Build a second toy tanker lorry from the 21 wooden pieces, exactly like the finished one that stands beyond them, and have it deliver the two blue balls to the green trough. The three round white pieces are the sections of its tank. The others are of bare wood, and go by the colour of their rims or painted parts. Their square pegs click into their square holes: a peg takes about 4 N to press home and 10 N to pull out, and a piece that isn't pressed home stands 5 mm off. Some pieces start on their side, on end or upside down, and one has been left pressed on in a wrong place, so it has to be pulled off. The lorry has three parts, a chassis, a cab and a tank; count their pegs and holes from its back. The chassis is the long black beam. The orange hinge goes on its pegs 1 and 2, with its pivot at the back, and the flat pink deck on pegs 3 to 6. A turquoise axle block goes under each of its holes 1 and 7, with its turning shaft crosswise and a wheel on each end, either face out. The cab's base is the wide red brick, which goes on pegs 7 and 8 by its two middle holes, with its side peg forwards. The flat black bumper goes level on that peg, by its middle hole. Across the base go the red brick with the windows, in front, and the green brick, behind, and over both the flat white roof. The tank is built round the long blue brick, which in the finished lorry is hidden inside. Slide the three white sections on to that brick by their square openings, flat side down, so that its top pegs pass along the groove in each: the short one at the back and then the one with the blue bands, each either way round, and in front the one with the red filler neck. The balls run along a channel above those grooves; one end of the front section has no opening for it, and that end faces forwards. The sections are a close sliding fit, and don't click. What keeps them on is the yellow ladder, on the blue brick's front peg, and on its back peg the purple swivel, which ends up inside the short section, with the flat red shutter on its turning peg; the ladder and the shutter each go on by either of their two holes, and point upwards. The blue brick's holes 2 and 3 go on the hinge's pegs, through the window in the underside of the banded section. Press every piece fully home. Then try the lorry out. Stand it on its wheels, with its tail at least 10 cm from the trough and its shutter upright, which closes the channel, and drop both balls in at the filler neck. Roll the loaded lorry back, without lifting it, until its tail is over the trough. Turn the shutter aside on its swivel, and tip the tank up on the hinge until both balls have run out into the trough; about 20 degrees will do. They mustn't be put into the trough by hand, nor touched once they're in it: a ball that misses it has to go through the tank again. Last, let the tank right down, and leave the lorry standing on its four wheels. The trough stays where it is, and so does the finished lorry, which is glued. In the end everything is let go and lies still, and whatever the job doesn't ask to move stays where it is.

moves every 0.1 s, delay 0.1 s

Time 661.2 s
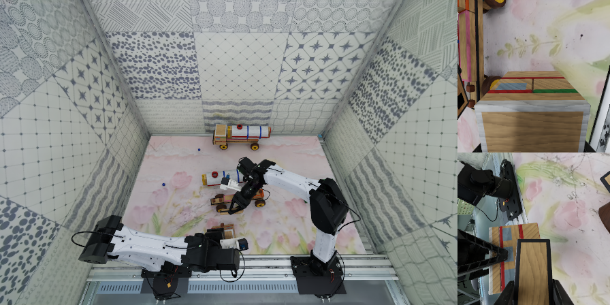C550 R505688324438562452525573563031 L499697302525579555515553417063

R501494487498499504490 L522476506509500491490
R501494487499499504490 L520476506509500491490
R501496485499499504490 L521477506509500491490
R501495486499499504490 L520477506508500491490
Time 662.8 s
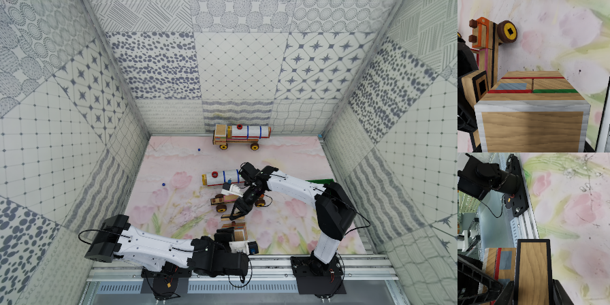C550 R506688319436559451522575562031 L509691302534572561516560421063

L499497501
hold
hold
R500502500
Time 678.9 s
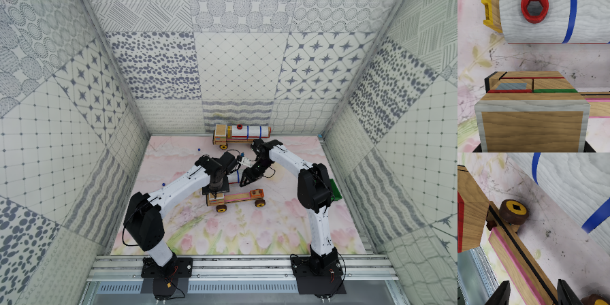C550 R520698362442575470553564556042 L490688347497598521599500513063

L498509487493499499490
L497509487492499499490
L497508488493499500490
L498504491495500500490
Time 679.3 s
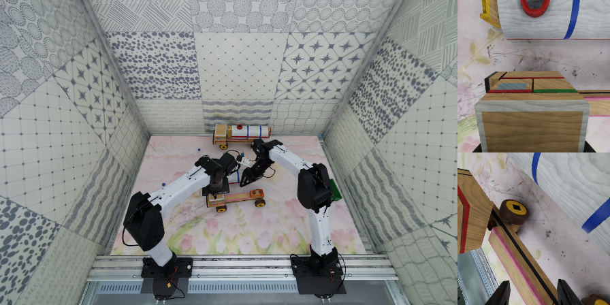C550 R520698362442575470553564556042 L490689346498598518599499514063

L498503494497500500490
L499502496
L499501498
hold
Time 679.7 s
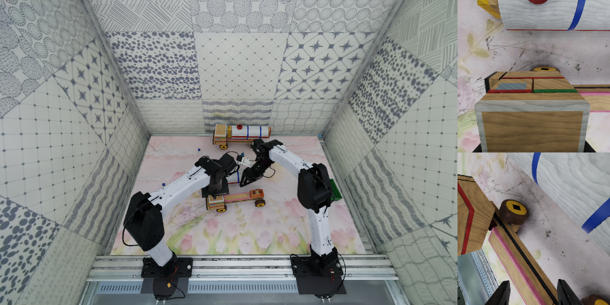C550 R520698362442575470553564556042 L490690344498599515599500514063

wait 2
L500500501
L501502502501500499490
L501502502
L501501502
L502499503
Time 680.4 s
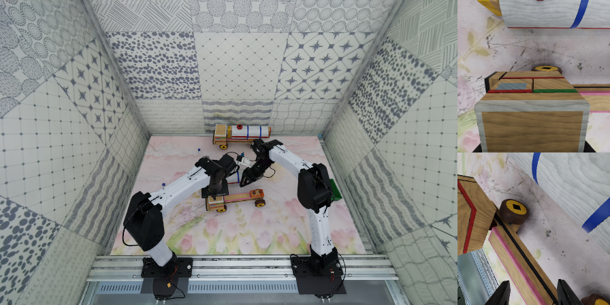C550 R520698362442575470553564556042 L489691344498599514599500514063

L503498503
L502499503
L502498503
L502499503
L502499502
hold
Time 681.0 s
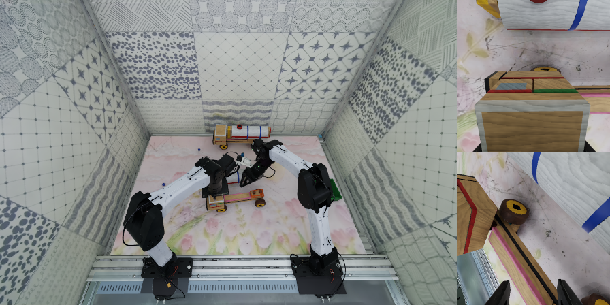C550 R520698362442575470553564556042 L490691344498599515599499514063

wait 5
L501500500
hold
L502501499
L502502499499501500490
L502503499
L502505499
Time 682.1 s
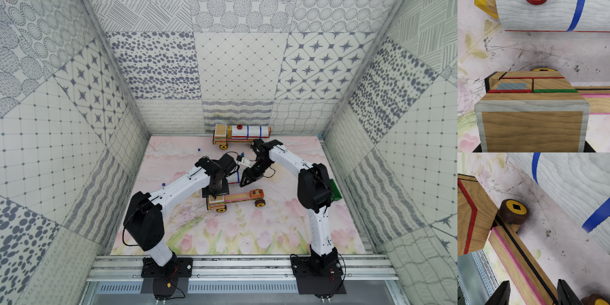C550 R520698362442575470553564556042 L490691345499599515599499514063

L502506499498501501490
L502507500
L501507499
L501507499
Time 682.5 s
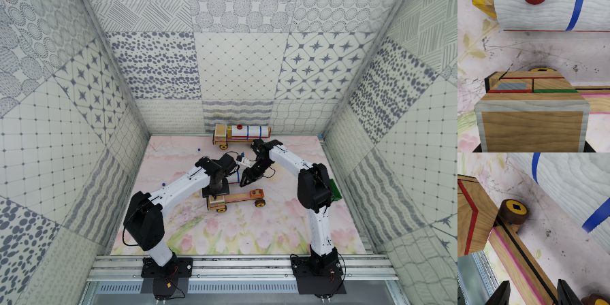C550 R520698362442575470553564556042 L490691345500599515599498514063

L501506499
L501506499
L501506499
L500505499
L500503499
hold
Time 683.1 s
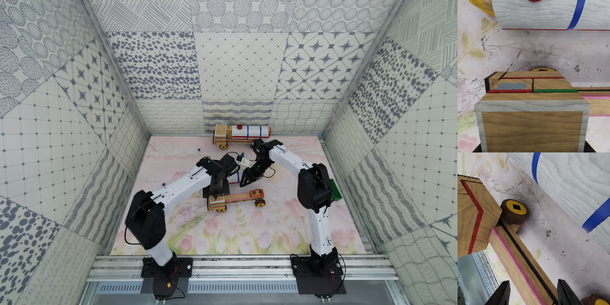C550 R520698362442575470553564556042 L491692345499599514599499514063

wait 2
L498510496498500503490
L496519492497500504490
L494525488494500506490
L491528484491500507490
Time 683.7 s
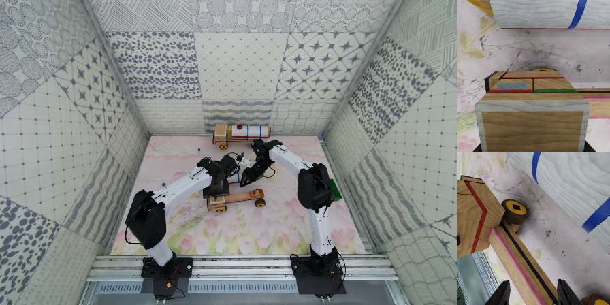C550 R520698362442575470553564556042 L491694345498599514599500514063

L492526484490500507490
L492524484490500506490
L492524485490500506490
L496512492496500503490
L500500500501499500490
L499501500
L499502499
L499502499
L499502499
L499502499
L499502499
L499502499
L499502499
L499502499
L499502499
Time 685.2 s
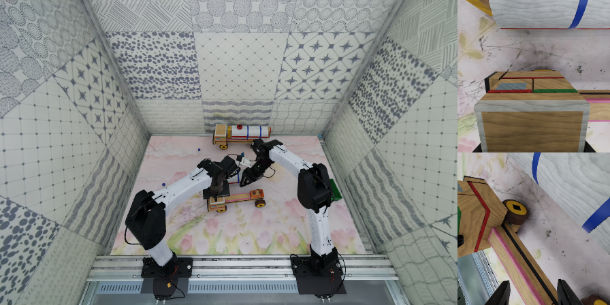C550 R520698362442575470553564556042 L491695345498599515599500514063

L499502499
L499502499
L499501499
L499500499500500501525
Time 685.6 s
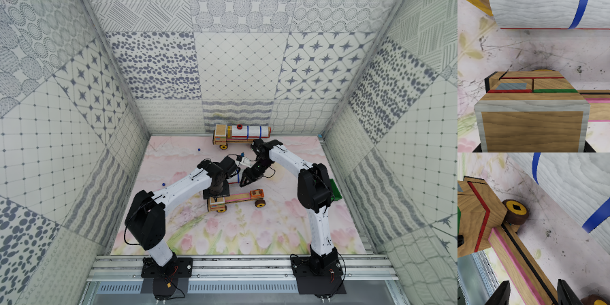C550 R520698362442575470553564556042 L491695344498599515599500514063

L500500500500500500525
L500499500500500500522
L501496502
L502495503
